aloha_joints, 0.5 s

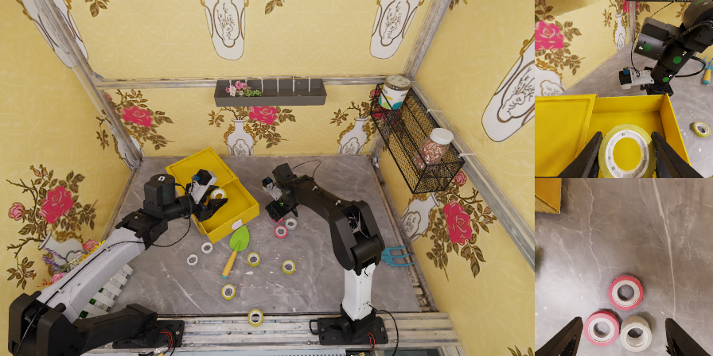R joints 25 111 83 -42 -5 -14, 394 -103 75, 27 22 -94, 65 -76 1, 77. L joints -23 70 55 -9 28 17, 326 88 269, 57 -73 -37, -81 -59 -9, 48. Camera -131 -62 885, 65 0 -76, -1 -100 -2
[-0.393, 1.215, 0.956, -0.162, 0.485, 0.299, 0.53, 0.442, 1.938, 1.453, -0.732, -0.082, -0.246, 0.86]

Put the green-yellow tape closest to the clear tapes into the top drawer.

[-0.393, 1.215, 0.956, -0.162, 0.485, 0.299, 0.48, 0.429, 1.953, 1.474, -0.752, -0.097, -0.262, 0.85]
